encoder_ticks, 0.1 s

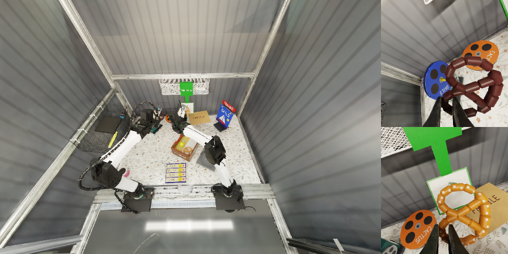R joints 43 123 110 -10 50 33, 513 4 277, 95 -15 -27, -22 -94 -26, 13. L joints -20 87 79 -21 -20 26, 453 202 308, 89 4 -45, -23 -81 -54, 14. Camera -135 -67 901, 63 1 -78, -2 -100 -2
2539,3453,3300,1932,2620,2426,13,1819,3036,2950,1811,1816,2349,14

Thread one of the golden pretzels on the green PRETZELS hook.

2531,3462,3325,1975,2618,2420,0,1819,3036,2950,1811,1816,2349,0
